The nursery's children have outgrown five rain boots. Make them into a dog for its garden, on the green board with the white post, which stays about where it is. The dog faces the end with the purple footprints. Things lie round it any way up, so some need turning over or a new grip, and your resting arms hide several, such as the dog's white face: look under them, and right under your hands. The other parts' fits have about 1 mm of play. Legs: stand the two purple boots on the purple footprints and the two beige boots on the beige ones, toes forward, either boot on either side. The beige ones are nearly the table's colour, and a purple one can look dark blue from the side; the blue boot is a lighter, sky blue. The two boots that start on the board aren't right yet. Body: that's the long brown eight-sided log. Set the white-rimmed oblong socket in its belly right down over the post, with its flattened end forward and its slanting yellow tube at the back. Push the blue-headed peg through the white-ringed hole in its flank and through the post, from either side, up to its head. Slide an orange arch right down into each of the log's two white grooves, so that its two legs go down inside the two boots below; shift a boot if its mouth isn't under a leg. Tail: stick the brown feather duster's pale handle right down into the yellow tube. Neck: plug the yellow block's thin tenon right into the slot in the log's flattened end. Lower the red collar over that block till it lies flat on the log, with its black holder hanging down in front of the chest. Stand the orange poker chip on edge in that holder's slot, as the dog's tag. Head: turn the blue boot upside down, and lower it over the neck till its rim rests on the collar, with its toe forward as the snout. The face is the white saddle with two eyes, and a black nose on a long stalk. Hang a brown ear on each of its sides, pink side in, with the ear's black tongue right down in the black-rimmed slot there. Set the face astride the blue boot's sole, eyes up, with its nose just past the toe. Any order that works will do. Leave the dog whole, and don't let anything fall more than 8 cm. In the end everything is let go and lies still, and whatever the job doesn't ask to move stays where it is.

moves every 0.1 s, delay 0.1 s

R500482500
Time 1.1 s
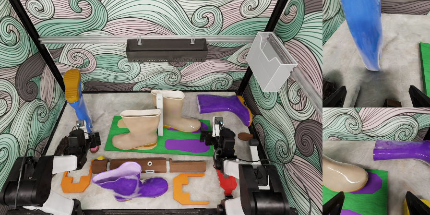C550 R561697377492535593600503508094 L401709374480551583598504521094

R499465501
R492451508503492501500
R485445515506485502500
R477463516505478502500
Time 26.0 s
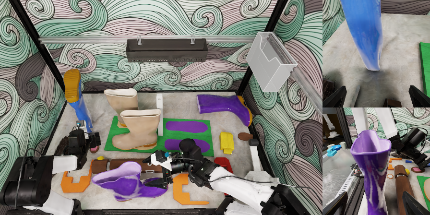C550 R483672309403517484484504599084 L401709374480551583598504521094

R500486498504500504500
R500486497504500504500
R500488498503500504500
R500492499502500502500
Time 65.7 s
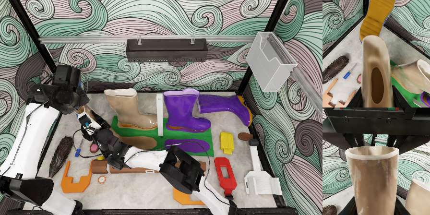C550 R421654364440485579580479557044 L413642371476576560580481556040

R500499499500500500460
R499499498500499500460
R500499499500500500460
R499499499500500500460
R500499499
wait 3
L500500500500501500540
L500501500500501500540
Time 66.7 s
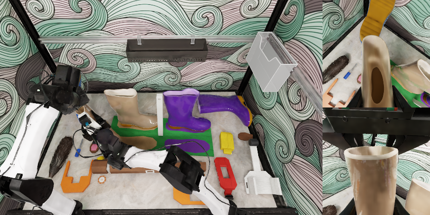C550 R421654364440485579580479557042 L413642371476576560580481557042

L501502500499501500533
R503486499502500505490 L499510497495500502500
R505472498504500509490 L498517497492500502500
R505466498505500510490 L498518497492500502500
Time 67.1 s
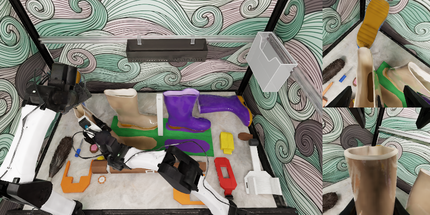C550 R420662364439495579577475558042 L413638372478572566580475554078

R505467498505501510490 L498518497492500503500
R505468498505501510490 L498518497492500503500
R505471498504501509490 L498518497492500502500
R505475499504501507490 L498517498493500502500
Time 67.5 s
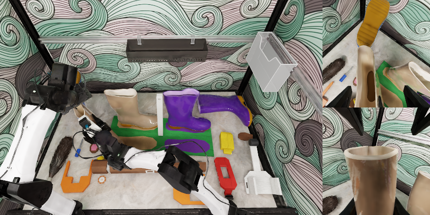C550 R420660364439491579578477558042 L413639371478573565580476555078

R504480500502501505490 L498513498495500502500
R504484500502501503490 L498506499497500501500
R503487500
R502488499 L499498500
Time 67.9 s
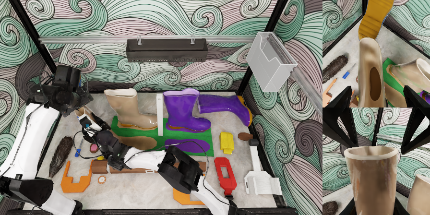C550 R420657364439487579579479558042 L413643371477577560581481556078

R502489499 L499497500
R501492500 L499496501
R500496500 L499496501
L499496501
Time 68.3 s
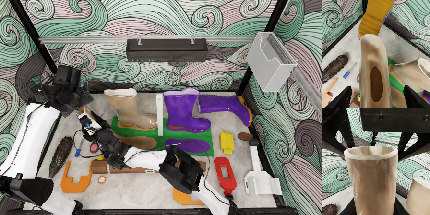C550 R421654364440485579580480557042 L413643371477577559581481556078

R499503500 L499496501
R500503501 L499497501
R499503500 L500498500
R499503500
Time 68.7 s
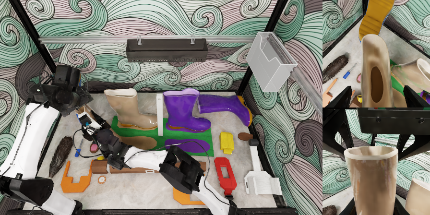C550 R421654364441485579580480556042 L413643371477577560581481556078

R499503500
R499503500
R499503500
R499503500
R500503500
R499503500 L504488491
R500503500 L507477482
R500503500 L509468474
R500503500 L511470469
R499503500 L506489476494498501500
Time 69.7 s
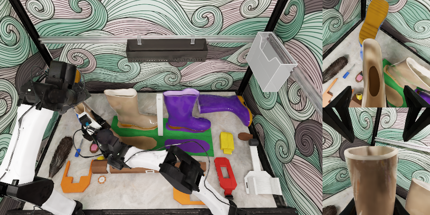C550 R421654364441485579580480556042 L415632367478573565581477554078

R499503500 L502505484492498502500
R505504503499494501490 L499515491492498502500
R510506506498488502490 L499513496494498501500
R518510507497481504490 L500510498495499501500
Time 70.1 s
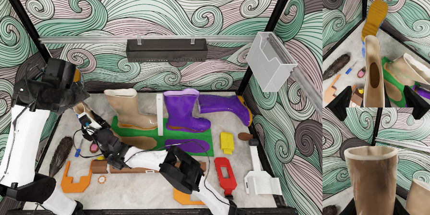C550 R421654364439485578579479558042 L417628363477574563581478555078

R525510510496477506490 L500510498495499501500
R529507508496474508490 L501508499496499501500
R528503502496472510490 L500505499
R527499494496470511490 L500502499
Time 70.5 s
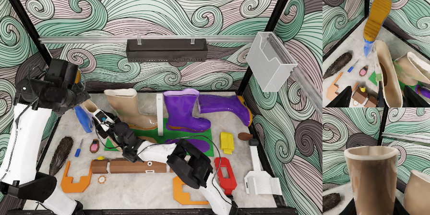C550 R430661370426490566567483572042 L416630362476576560580481556078

R526497489496468512490
R528495487496468512490
R531495487496468511490
R535496488496468510490
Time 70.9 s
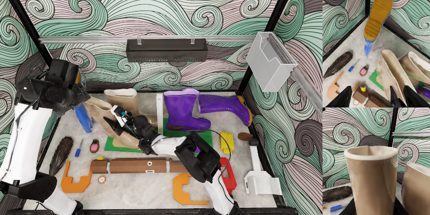C550 R440663372412487546547493588042 L416631362475576560580482557078

R536497487496470509490
R526497485497476507490
R522501484496479505490
R519505485495481504490
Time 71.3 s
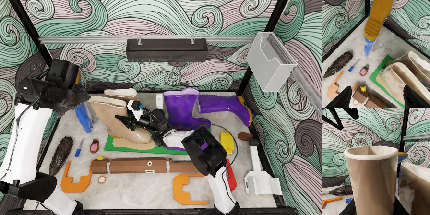C550 R451661373405481524525497597042 L416631362475576560580482557078

R519510487494483502490
R517514491493486501490
R514521498493492499490
R509527500492495498490
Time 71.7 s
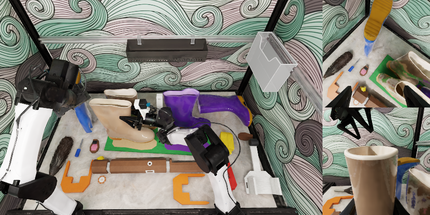C550 R456657369403476508509496600042 L416631362475576560580482557078

R504532501491497498490
R503536503490498497490
R503539506490499497490
R503543509489500496490
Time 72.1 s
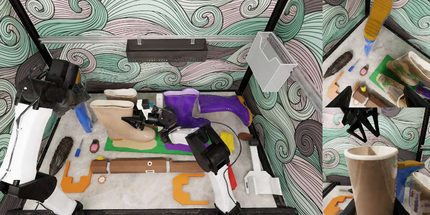C550 R458656366403474502503494600042 L416631362475576560580482557078

R502544512488502495490
R501542512487502495490
R501539512488503496490
R501537512488503496490
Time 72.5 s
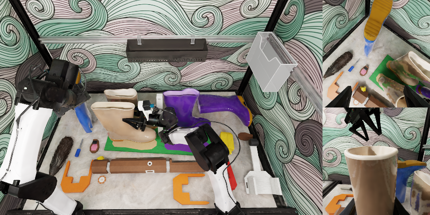C550 R458658366403474500502493600042 L416631362475576560580482557078

R500538512488503496490
R500538512487503495490
R500535512488503495490
R500523510491503497490
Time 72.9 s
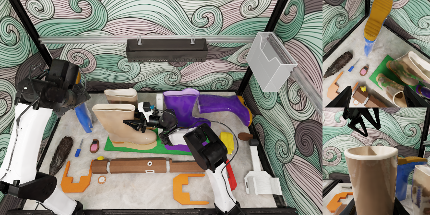C550 R458663366403476501502498600042 L416631362475576560580482557078

R500508507495503499490
R500498504
R500496502
R500497500
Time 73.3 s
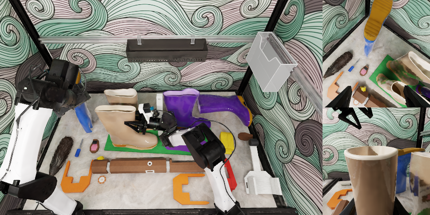C550 R458668369402479505504504600042 L416631362475576560580482557078

R500497499
R500497498
R500497498
R500496498
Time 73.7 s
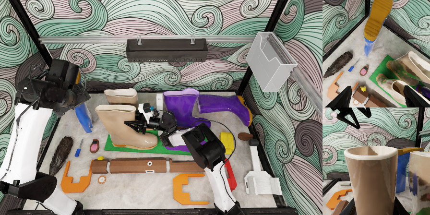C550 R458668369402479506505505600042 L416631362475576560580482557078

R500497498
R500496498
R500496498
R502500499
R503503500
R504505500
R504505500
R503506499
R502505499
R502506498
R501506498
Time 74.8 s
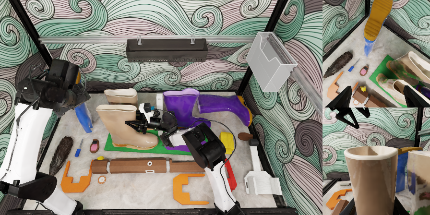C550 R459668370402479506506505600042 L416631362475576560580482557078

R501507498
R501508498
R501509499
R501511499
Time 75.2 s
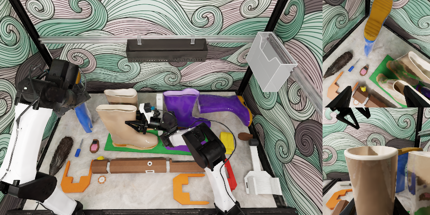C550 R459668369403479506506504600042 L416631362475576560580482557078

R501512499
R501514499
R501515499
R500515500
